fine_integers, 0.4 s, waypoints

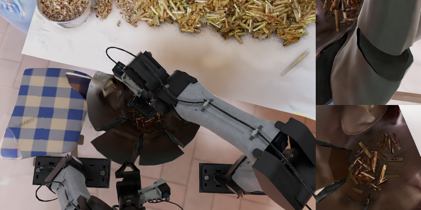R 205 37 78, 19 31 -93, 84 -54 0, 60. L 0 76 -71, 70 10 -71, -70 -7 -71, 91. Camera -1 -9 854, 23 1 -97, 4 -100 0
20461,3684,7803,-25620,-14084,-4716,5953,-31,7560,-7060,-18395,16365,-6534,9080

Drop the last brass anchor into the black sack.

21408,3920,8395,-25547,-14149,-4932,5978,-43,7537,-7047,-18397,16364,-6534,9214
